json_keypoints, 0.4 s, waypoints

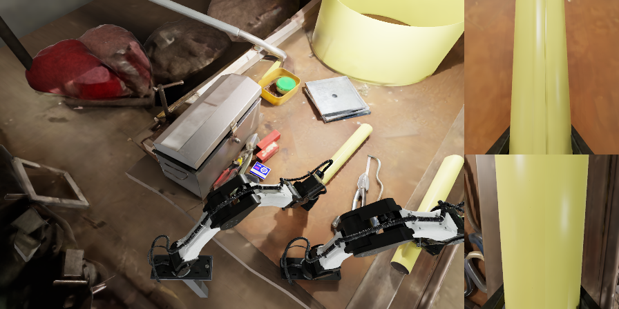R 87 -551 111, 23 -20 -95, -66 -75 0, 57. L 276 -245 22, 44 -42 -80, -69 -73 0, 49. Camera -192 16 997, 56 3 -83, 2 -100 -3
{"right": {"points": [59.2, -526.6, 225.4, 112.3, -521.5, 111.2, 61.5, -579.6, 111.0]}, "left": {"points": [223.4, -195.4, 118.0, 252.2, -270.5, 22.5, 299.7, -220.3, 22.4]}}

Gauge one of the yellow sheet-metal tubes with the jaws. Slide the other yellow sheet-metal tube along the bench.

{"right": {"points": [59.1, -526.6, 225.4, 116.9, -516.5, 111.4, 57.3, -584.5, 111.0]}, "left": {"points": [184.1, -150.0, 122.2, 217.8, -222.9, 27.6, 259.8, -175.8, 27.3]}}
